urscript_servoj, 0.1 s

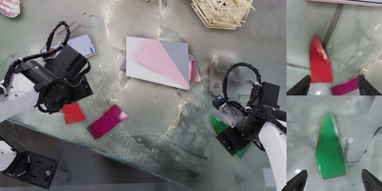R joints 2 89 51 -46 4 -55, 269 -282 48, 11 -7 -99, 83 -54 12, 90. L joints -20 72 39 -44 -1 -63, 220 202 61, 23 -7 -97, 66 -72 21, 81. Camera 9 5 862, 33 1 -94, 30 -95 10
servoj([0.0287, 1.5487, 0.8883, -0.8094, 0.0678, -0.9685]) # right
rq_move(12) # right
servoj([-0.3510, 1.2504, 0.6828, -0.7626, -0.0142, -1.0981]) # left
rq_move(34) # left

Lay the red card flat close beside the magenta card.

servoj([-0.0025, 1.5063, 0.8778, -0.7697, 0.0117, -1.0993]) # right
rq_move(10) # right
servoj([-0.3540, 1.2529, 0.6691, -0.7625, 0.0006, -1.1088]) # left
rq_move(36) # left
